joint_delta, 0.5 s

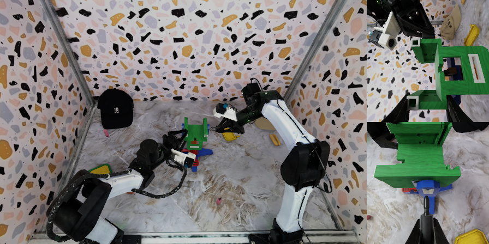R joints 12 114 111 -75 -43 -71, 383 -109 216, 3 70 -71, 100 -4 1, 13. L joints -31 86 33 51 15 90, 343 41 220, 68 -73 -1, -1 0 -100, 46. Camera -139 70 867, 65 -3 -76, -2 -100 3

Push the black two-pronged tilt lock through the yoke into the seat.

R500500500501500500487 L507528507531506502487
